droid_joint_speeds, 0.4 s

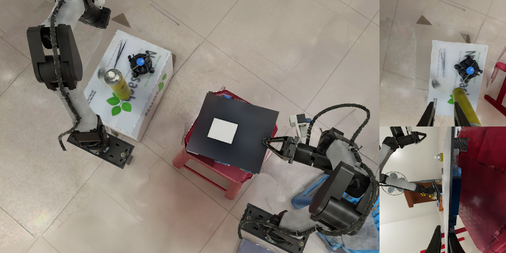R joints -5 104 48 -61 -71 -30, 224 -168 551, -7 96 -28, 4 -28 -96, 10. L joints 29 112 79 -42 6 21, 372 498 505, 27 2 -96, 13 -99 1, 26. Camera -23 -29 1552, 18 9 -98, 44 -90 0

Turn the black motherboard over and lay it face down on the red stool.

[-0.07, 0.42, 0.07, -0.23, -0.05, -0.58, 1.00, 0.00, 0.00, 0.00, 0.00, 0.00, 0.00, 0.72]
